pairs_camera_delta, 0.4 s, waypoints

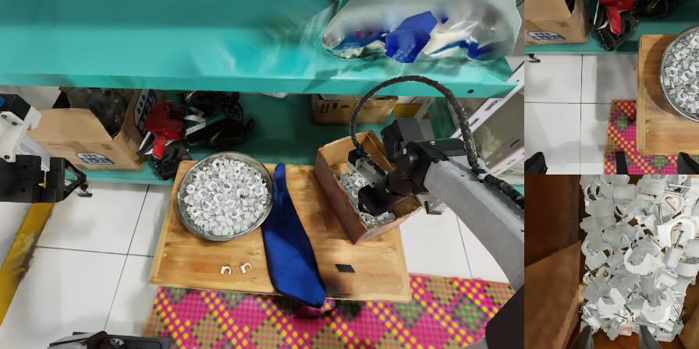R 250 71 642, -10 40 91, 88 -40 27, 35. L -347 5 451, 7 1 100, 100 4 -7, 93. Camera 686, -3 -46 -89

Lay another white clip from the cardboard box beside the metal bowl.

R: position x=+12 y=-12 z=-6 rotation rx=+4.2 ry=+10.1 rz=+8.3 | L: position x=+0 y=+0 z=+0 grip=+1
